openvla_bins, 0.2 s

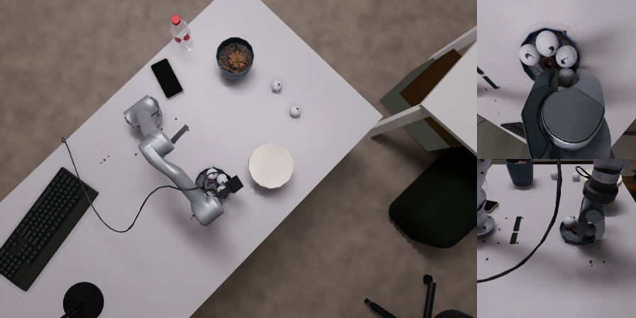R -103 143 1273, -7 -2 100, 55 83 6, 42. Camera 1324, 0 -7 -100

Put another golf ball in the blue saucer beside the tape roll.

128 128 134 128 128 128 0
